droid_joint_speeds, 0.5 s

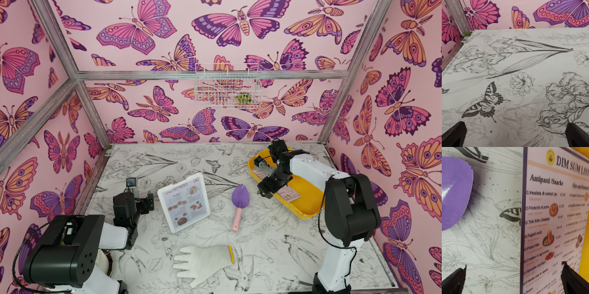R joints 13 106 78 -47 -1 -26, 391 -213 85, 23 8 -97, 61 -79 8, 88. L joints -2 90 18 48 -10 1, 374 319 86, 90 14 -41, 12 -99 -8, 91. Camera -130 25 852, 70 -4 -71, -4 -100 2

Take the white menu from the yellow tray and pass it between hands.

[0.00, 0.00, 0.00, 0.00, 0.01, 0.00, 0.02, 0.00, 0.00, 0.00, 0.00, 0.00, 0.00, 0.00]
